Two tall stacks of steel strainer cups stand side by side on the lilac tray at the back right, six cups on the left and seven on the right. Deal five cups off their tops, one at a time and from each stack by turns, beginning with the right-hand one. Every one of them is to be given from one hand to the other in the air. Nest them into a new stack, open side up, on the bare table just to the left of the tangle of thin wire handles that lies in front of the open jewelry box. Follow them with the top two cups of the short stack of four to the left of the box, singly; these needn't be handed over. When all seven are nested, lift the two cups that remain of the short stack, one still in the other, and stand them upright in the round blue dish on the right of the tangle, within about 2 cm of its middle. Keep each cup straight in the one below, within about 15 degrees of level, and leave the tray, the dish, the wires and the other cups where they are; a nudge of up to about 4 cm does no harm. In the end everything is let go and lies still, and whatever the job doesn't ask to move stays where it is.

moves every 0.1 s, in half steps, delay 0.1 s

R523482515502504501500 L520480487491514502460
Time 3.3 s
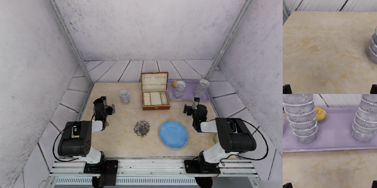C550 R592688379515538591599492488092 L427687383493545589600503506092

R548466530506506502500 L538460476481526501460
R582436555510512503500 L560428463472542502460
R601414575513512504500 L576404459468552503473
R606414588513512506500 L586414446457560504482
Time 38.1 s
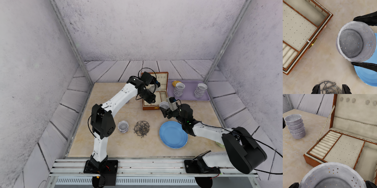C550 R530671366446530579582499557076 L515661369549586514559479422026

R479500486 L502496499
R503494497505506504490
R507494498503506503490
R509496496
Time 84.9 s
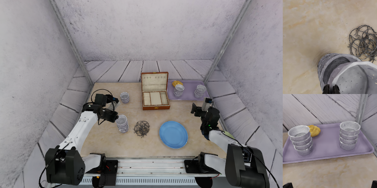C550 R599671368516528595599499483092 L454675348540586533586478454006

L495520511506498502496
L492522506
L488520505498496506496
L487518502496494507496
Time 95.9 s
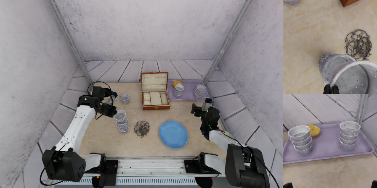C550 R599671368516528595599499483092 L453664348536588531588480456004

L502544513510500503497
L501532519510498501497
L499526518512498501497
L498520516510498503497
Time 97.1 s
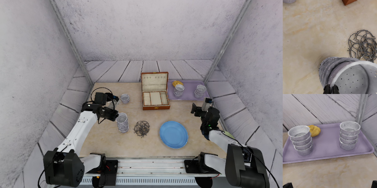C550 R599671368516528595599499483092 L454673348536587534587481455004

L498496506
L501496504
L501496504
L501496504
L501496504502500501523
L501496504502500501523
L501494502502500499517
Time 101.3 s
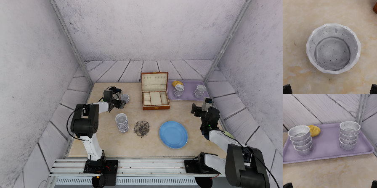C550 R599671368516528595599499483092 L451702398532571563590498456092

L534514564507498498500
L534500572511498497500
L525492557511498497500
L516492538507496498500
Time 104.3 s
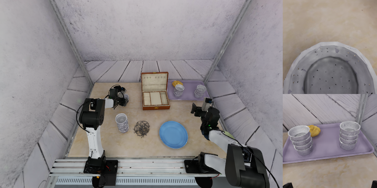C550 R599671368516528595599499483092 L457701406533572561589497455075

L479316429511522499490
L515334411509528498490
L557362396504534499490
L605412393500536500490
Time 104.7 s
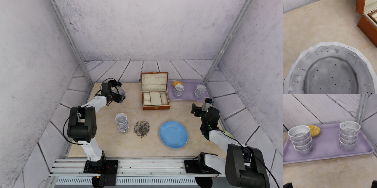C550 R599671368516528595599499483092 L456675396539568562585499447075

L640450395498536501490
L655474403498532499490
L647490409500526500490
L632498415500516500490
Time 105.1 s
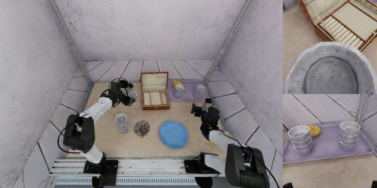C550 R599671368516528595599499483092 L483670380553569549569498428075

L625496419504512501490
L623496421506510500490
L620496422509510496490
L615508418510510495490
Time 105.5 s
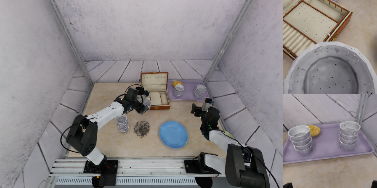C550 R599671368516528595599499483092 L507673364558571539558498418075

L611518417508508494490
L608532412507508496490
L608540412507508496490
L608542412507508496490
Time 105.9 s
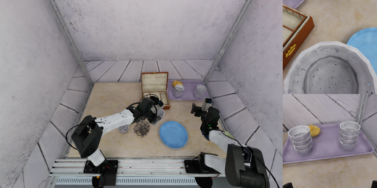C550 R599671368516528595599499483092 L527678345563571531546498411075

L608538412506508493490
L598530428507506491490
L592516441507504490490
L565490477510498486490
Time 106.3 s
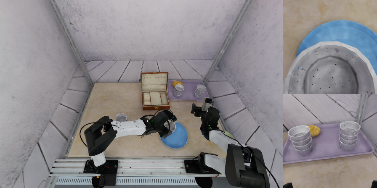C550 R599671368516528595599499483092 L542690327563574522536498407074

L546470501511494484490
L524462517511490484490
L516466523510490486490
L513470520508492488490
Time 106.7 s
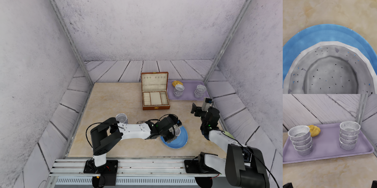C550 R599671368516528595599499483092 L546690325565572523535498406074

L511472520507492490490
L512472518507492490490
L512474518507492490490
L510476515507494491490
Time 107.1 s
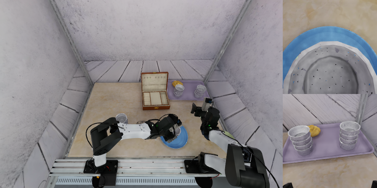C550 R599671368516528595599499483092 L547689326566571525536499407074

L507478510504496493490
L505484505
L501490502
L499494502
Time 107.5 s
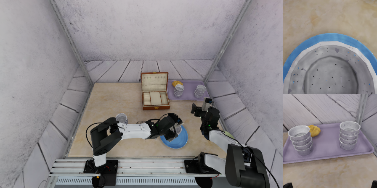C550 R599671368516528595599499483092 L548687327567569527538500408074

L498494499
L498494499
L498494499
L498494499
L498496499
L498494499
L498494499
L498496499
hold
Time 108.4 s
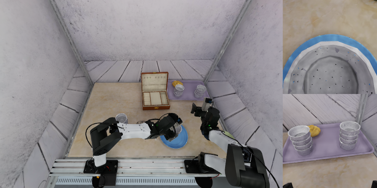C550 R599671368516528595599499483092 L548686327568568528538500408074

hold
L498504499
L498504499
L499504498
L499504498
L501526498
L501550496
L502572494
L500596494
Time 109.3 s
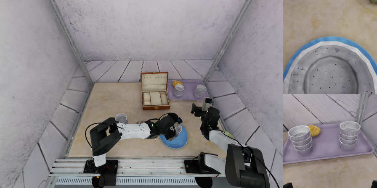C550 R599671368516528595599499483092 L548686327569566528538500408074

L500608492498502506490
L500602492498502506490
L500574494
L502550494
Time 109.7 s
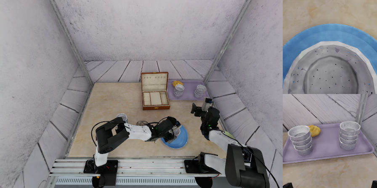C550 R599671368516528595599499483092 L548698327568568528538500408074

L502536494
L500536492
L495540490
L493544490498502506490
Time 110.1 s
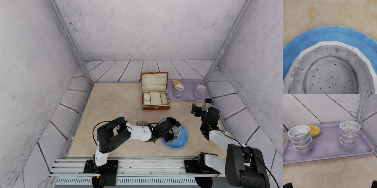C550 R599671368516528595599499483092 L549697328570566528538500408074

L493544490498502508490
L493546490498502508490
L492540491498502508490
L493526496
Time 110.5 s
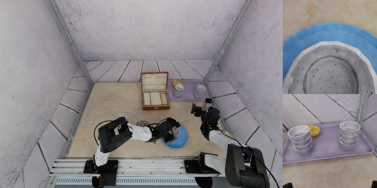C550 R599671368516528595599499483092 L548702327568568528538500408074

L499508498
hold
hold
L501500498500500500520
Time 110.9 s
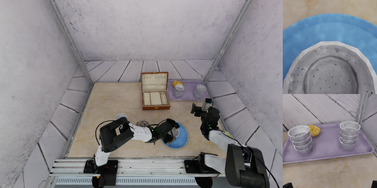C550 R599671368516528595599499483092 L548703327568568528538500408074

L501500498500500500520
L499500498500500500514
hold
L497502497
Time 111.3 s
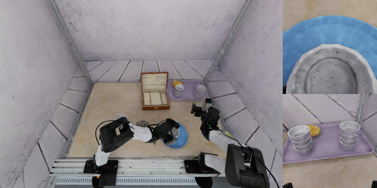C550 R599671368516528595599499483092 L548702327568568528538500408092

hold
L485480494
L474456490
L453428482
L444400478
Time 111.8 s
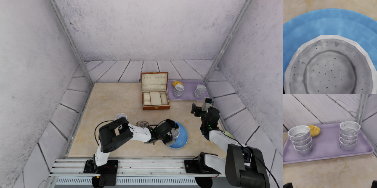C550 R599671368516528595599499483092 L544701326567570527538500408092

L434392475
L425406470
L440446477
L457478484496500507500
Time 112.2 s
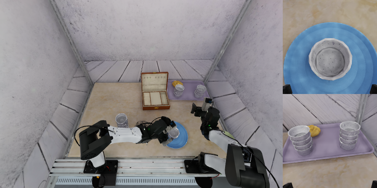C550 R599671368516528595599499483092 L536684322570565528538500407092

L476500491495500509500
L481506495496500507500
L487500496
L490494497
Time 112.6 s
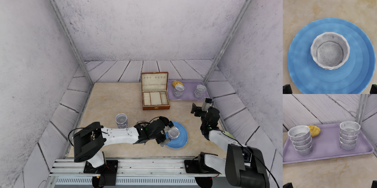C550 R599671368516528595599499483092 L534685321568568528538500407092

L492492500
L492492500
L494490500
L496490501
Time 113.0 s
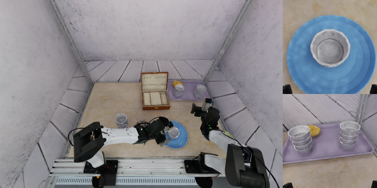C550 R599671368516528595599499483092 L533685321568568527538500407092

L498492499
hold
hold
hold
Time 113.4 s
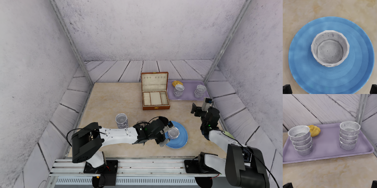C550 R599671368516528595599499483092 L533684321568568527538500407092

hold
hold
hold
hold
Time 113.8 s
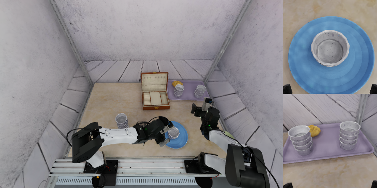C550 R599671368516528595599499483092 L533684321568568527538500407092

hold
hold
hold
hold
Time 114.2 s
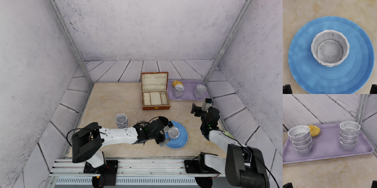C550 R599671368516528595599499483092 L533684321568568527538500407092

hold
hold
hold
hold
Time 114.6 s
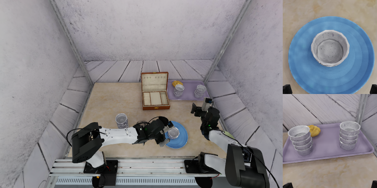C550 R599671368516528595599499483092 L533684321568568527538500407092

done
